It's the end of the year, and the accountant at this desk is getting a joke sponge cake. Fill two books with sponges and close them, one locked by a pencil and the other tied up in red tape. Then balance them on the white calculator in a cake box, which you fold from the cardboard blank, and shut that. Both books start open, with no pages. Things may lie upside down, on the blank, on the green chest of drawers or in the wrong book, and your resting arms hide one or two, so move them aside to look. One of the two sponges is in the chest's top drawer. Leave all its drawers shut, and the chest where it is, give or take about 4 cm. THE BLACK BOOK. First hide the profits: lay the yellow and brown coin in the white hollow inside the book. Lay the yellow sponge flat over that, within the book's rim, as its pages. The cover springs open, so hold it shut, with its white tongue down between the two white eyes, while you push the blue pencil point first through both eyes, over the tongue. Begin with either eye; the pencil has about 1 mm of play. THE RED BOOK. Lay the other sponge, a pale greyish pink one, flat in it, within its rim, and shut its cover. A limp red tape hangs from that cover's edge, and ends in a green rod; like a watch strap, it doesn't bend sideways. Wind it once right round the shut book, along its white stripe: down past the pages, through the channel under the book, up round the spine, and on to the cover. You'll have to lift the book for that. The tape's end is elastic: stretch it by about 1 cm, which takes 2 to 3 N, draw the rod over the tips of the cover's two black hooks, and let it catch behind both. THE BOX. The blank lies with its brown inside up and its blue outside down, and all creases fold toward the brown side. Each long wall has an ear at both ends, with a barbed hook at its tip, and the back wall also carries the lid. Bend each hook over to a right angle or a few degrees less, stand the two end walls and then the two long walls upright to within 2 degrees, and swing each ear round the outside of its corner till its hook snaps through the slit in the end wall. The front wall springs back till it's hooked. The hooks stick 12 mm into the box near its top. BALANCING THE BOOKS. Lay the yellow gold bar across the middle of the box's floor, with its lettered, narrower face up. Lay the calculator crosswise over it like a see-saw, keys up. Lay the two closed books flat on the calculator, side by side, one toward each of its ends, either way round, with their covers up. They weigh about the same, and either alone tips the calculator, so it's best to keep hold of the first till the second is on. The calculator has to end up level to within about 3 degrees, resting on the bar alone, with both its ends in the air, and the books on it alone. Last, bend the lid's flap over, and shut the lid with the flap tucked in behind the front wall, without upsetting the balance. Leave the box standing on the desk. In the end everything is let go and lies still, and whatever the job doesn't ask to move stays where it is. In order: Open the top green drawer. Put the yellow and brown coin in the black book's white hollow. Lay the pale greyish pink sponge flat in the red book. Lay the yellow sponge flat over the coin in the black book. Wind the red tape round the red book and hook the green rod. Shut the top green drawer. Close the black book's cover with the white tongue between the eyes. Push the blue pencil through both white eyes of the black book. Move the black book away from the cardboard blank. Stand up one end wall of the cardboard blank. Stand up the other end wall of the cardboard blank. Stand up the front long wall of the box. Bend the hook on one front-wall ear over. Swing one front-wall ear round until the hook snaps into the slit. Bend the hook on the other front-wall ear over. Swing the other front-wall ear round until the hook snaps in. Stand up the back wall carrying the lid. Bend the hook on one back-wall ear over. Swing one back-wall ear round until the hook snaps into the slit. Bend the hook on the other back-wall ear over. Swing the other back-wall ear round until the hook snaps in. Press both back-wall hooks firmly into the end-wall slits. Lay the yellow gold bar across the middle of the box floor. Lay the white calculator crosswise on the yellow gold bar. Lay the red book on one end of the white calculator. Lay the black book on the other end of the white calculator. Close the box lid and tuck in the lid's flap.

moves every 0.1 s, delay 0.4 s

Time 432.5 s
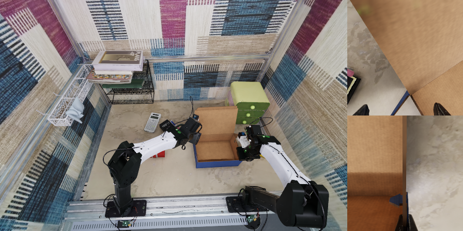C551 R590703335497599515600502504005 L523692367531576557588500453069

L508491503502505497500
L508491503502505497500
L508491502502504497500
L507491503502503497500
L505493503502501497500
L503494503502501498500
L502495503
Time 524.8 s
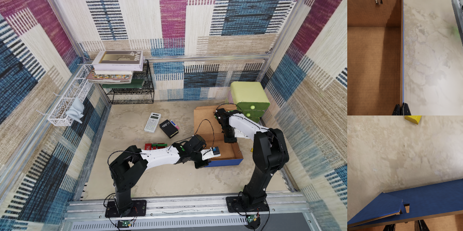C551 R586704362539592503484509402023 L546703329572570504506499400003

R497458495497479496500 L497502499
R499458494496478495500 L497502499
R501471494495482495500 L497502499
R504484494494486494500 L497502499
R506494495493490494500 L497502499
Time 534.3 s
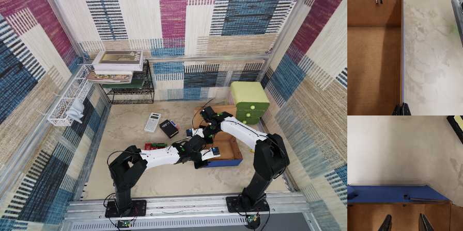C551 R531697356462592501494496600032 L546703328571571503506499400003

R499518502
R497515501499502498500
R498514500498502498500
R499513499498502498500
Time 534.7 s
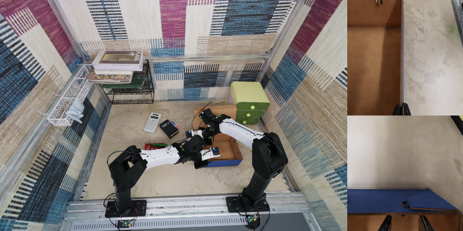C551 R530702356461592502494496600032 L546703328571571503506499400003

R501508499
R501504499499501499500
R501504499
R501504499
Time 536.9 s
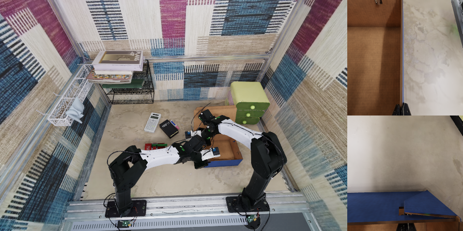C551 R530703357461592503496495600002 L546703328571571503506499400003

hold
R500502499
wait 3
R503500499
R505499498
R507499498
R509498497499498500499
R511497496
R511496495
R510496494
R508496495
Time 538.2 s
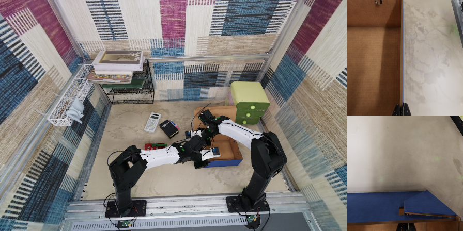C551 R530703357461592503496495600002 L546703328571571503506499400003

R506498497
R504500499
R504500499499500499499
R504500499
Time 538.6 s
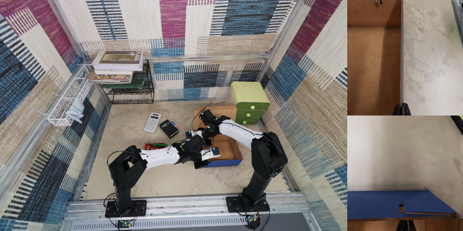C551 R530703357461592503495494600002 L546703328571571503506499400003

R505500500
R506500500
R506500499
R506500499
R506500499
R506500500
R506500499
R506500499
R506500499
R506500500
R506500500
R505500499
R504500499
R504500499
R504500499
R504500499
R504500499
R504500499
R503500499
R503500499
R502500499
R502500499
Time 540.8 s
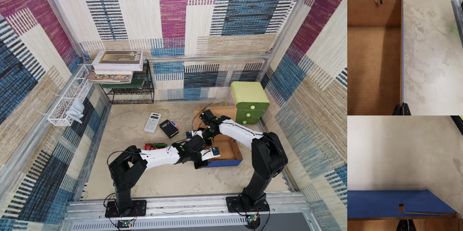C551 R531703357460592503494494600002 L546703328571571503505499400003

R502500499
R502500499
R502500499
R502500499
R502500499
R502500499
R502500499
R501499499
R499499499500500500499 L500501500
R499499499500500500523
R500499499500500500523
R499499500501500501516
R495497505503500502500
R493496507504500503500
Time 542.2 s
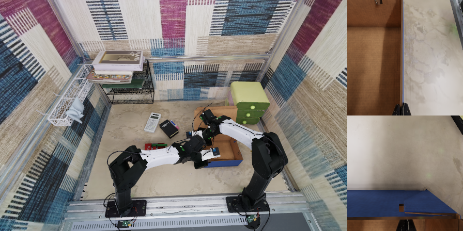C551 R531703357461592503494495600005 L546703328571571503505499400003

R493496508504500503500
R495490508505500504500 L500501500500500500525
R497485509505500504500 L500501500500500500525
R497476510506500505500 L503483501501501498517
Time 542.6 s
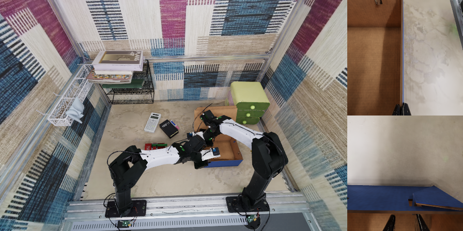C551 R533704355463593499493498600024 L546703328571571503505499400003

R496467511507500506500 L507461503503501494500
R494459512508500506500 L506454503503501494500
R493455511508500506500 L507446503504501492500
R494455509508500506500 L504440503504502490500
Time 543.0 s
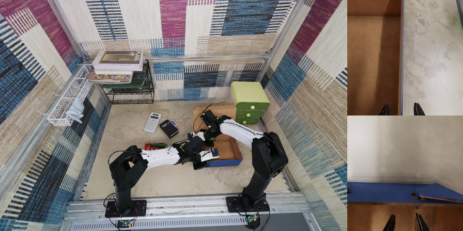C551 R534704354464593498493500600024 L544706328568573503506498400026

R495457507506500506500 L502433505506503488500
R495467506506500506500 L501430506507504486500
R494475506506500506500 L501431507507504485500
R492482505506500506500 L505437505507505485500
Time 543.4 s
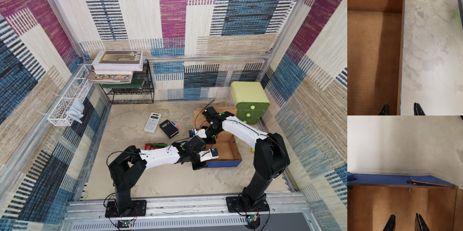C551 R535697355464593499493499600024 L541705326563578501508495400026

R491488507505500505500 L511444504507505485500
R490492508505501504500 L515449504507506485500
R490493509505501504500 L518451505507505484500
R490493510505501504500 L519453506508505484500
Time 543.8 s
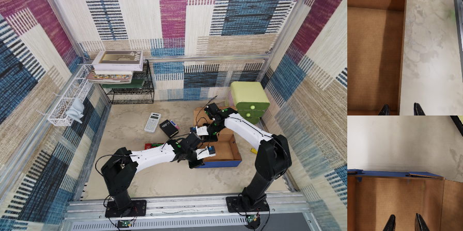C551 R537692355464593498493499600024 L535699326562579501510494401026

R491493510505501504500 L520455507508504484500
R491493510505501504500 L520459507508504485500
R491493510505501504500 L520462508508503486500
R491493510505501504500 L521462508508503486500
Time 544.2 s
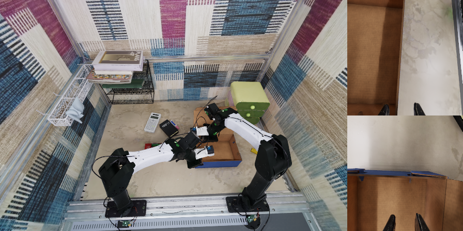C551 R537692355465593498493500600024 L534698326561579500510493401026

R490493510505501504500 L520462508508503486500
R491493510505501504500 L520462509508503486500
R493494509505501504500 L520462509508503486500
R493494508504501504500 L520462509508503486500
R494494507504501503500 L520462509508503486500
R494494506503501503500 L520462509508503486500
R494494506503501503500 L519463508507503486500
R494494506503501503500 L516467507506503488500
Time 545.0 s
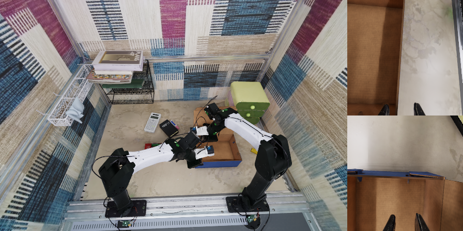C551 R536692356464593499493499600024 L534698326561580500510493401026

R494494506503501503500 L511475503505503491500
R494494506503501503500 L507483501503503494500
R494494506503501503500 L506486500502502495500
R495494505503501503500 L505486500502502495500
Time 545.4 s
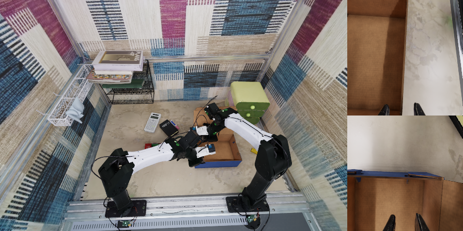C551 R536692356464593499493498600024 L536694327565576503509496400026

R495495504502501503500 L505486500502502495500
R496496502 L505486501502502495500
R497496501 L505486500502502495500
R497496500 L506486500502502495500
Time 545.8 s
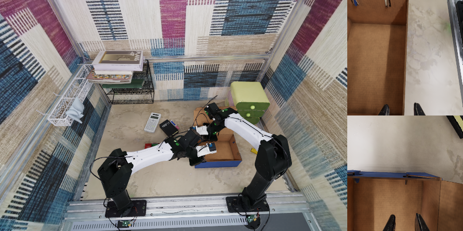C551 R536692357463593500494497600024 L537692328567575503508497400026

R497496500 L506486500503502495500
R497496500 L505486500503502495500
R497496500 L505486501502502495500
R497496500 L505487501502502495500
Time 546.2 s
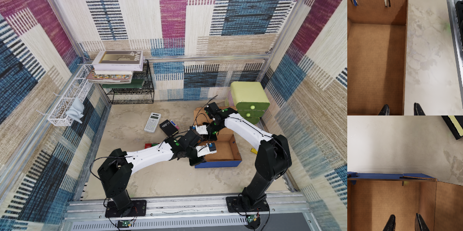C551 R536691357463593501495496600024 L538692328567574503508497400026

R497496500 L505487501502502495500
R498497500 L505487500502502495500
R498497500 L505487500503502495500
R499497500 L505487500503502496500
R500498500 L505487500502502496500
R500498499 L504487501502501496500
L504487501502501496500
L504488501502501496500
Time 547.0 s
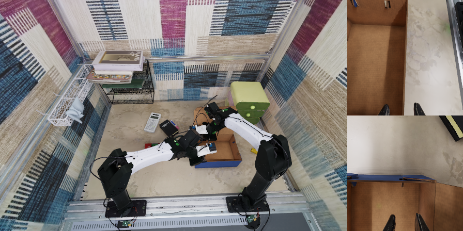C551 R535691357461592502495496600024 L538692328567574503508497400026

L504488501502501496500
L504488501502501496500
L504488501502501496500
L504488501502501496500
L504488501502501496500
L503489500502501496500
L503493500501501497500
L501497500
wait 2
L500502499
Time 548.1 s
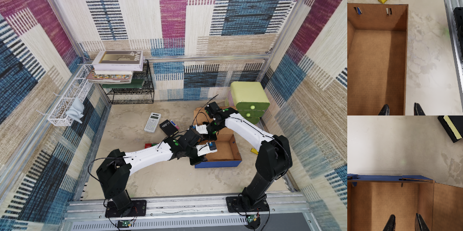C551 R535690358461592502495495600024 L539689328569572504507498400027

L500502499
R510501493 L488501500499498503500
R520500487499499500500 L475500501497495504500
R531499485495507498500 L456499504495489507500
R537499487492514496500 L440504506493485511500
R537502487488523494500 L426510507490481514540
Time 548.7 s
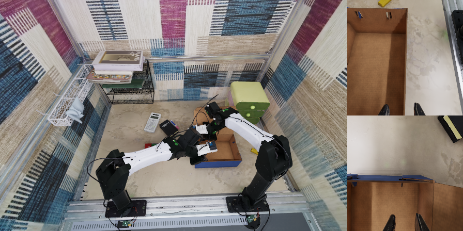C551 R535690357461592502495495600024 L539688328570571504507499400027

R537506485484529491500 L418514506487479517540
R536506485483533490500 L414518509486478518540
R536505486482535489500 L414518511486478518528
R537505485483536489528 L421522523486478517518
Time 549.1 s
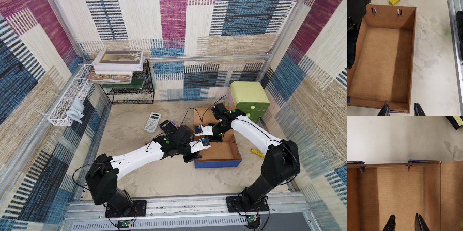C551 R543689354461592503503498600024 L528683331569571510516498401036

R537504484483537489528 L428525533486479517500
R537504483483538489514 L437526543487480516500
R537503483484538489500 L444523550488480515500
R537504483484538488500 L447524551489479513500
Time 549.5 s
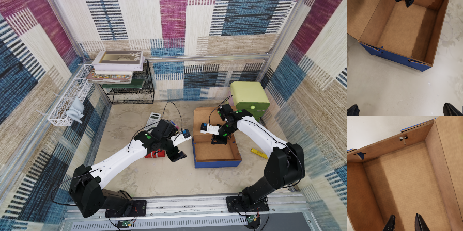C551 R552689352467594501533511594031 L504681338559578519539493408092

R537504483485538488500 L447524550489477512500
R536504484486538487500 L448525551490476511500
R537503484486538487500 L449526552490475510500
R537502486487538487500 L452532557493474509500
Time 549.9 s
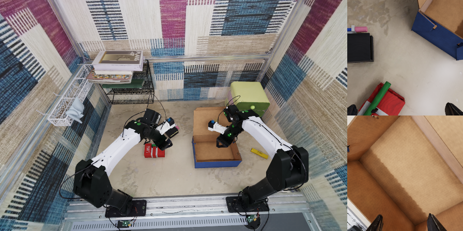C551 R561689349474596498565519573051 L484684355546585525561491421094

R538502487488538487500 L455537560495474508500
R538501489489538487500 L462548558496473508500
R537500491490538486500 L466554559497473507500
R538500495491538486500 L472554550498475506500
